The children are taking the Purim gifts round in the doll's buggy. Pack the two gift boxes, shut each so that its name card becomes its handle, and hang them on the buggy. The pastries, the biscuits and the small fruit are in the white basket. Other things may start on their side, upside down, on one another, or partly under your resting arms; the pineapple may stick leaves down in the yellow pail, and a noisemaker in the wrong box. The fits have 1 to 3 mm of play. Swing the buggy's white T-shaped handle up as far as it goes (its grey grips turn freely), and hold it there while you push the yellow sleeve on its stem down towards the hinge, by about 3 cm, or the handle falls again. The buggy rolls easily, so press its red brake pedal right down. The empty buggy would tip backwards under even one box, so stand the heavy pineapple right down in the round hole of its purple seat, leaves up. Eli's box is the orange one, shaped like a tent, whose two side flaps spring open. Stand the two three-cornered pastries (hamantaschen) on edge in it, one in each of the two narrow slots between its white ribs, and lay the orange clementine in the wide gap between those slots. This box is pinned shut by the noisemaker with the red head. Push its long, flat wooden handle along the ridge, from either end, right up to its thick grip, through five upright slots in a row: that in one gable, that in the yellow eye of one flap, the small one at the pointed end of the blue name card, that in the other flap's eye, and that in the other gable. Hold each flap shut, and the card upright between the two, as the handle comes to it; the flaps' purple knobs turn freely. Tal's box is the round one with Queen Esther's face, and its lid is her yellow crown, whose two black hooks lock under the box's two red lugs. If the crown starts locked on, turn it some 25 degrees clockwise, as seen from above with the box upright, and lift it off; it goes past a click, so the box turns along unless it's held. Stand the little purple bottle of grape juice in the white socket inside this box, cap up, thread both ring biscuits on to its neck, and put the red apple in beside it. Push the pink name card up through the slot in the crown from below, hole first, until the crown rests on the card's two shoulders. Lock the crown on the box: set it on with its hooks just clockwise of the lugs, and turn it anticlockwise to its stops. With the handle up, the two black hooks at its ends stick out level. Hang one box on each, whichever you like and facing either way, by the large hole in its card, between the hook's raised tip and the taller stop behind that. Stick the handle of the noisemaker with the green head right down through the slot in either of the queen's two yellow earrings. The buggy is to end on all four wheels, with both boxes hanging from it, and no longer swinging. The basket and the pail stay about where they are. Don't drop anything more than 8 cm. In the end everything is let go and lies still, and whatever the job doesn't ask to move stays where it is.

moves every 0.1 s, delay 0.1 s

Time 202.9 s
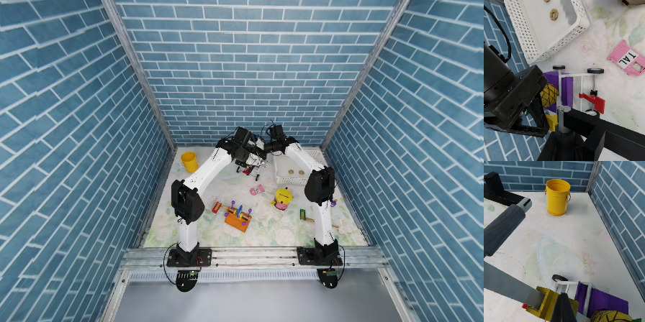C550 R511671405415550517513489599000 L515662383543578545464561429016

R508520505497501499500
R508521506496501499500
R508523506496501499500
R507525507496500499500
R507528507496500499500
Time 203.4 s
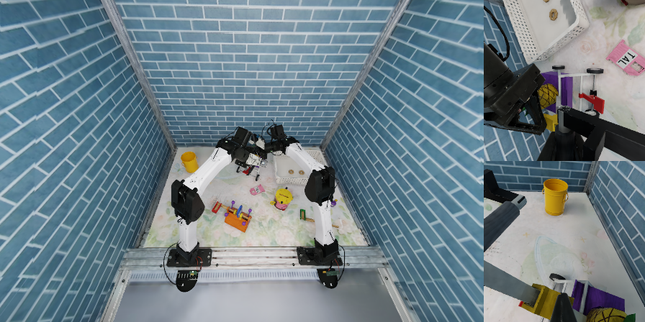C550 R512671406415550518514488598000 L515662383543578545464560429016

R506527506496500499500
R505525504496500499500
R504524502495500499500
R504524502495499499500
R504524502495499499500
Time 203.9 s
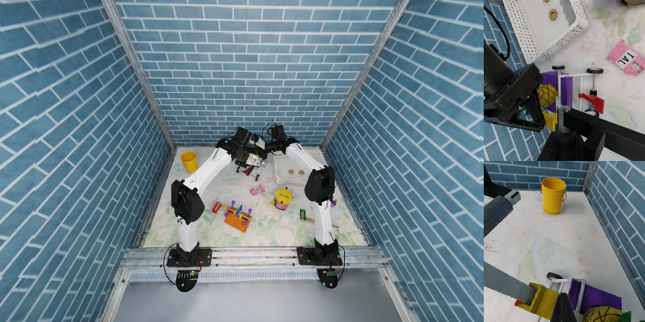C550 R513672407415550519514487598000 L515662383543578544464560429016

R504524502495499499500
R503522501495500499500
R502517498495500499500
R500509496497499500500
R499508496497500499500
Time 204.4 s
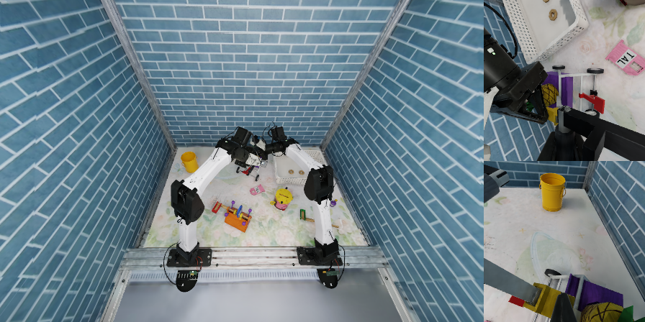C550 R514675409415550518514489598000 L515661383543579544464560429016

R500508496497500498500
R500508496497500498500
R501508497497501498500
R501507498497501498500
R502498498497501498500
R502489499497501497500
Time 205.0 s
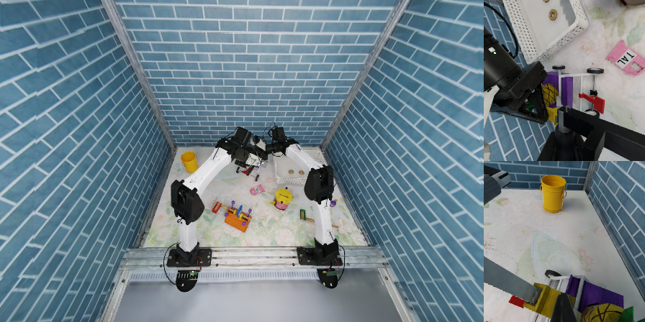C550 R514675409414548517514489598000 L515661383543579544464560429016

R514481496498501497500
R525474495
R535477489507499499500
R544480485513498499500
R541480485516498499500
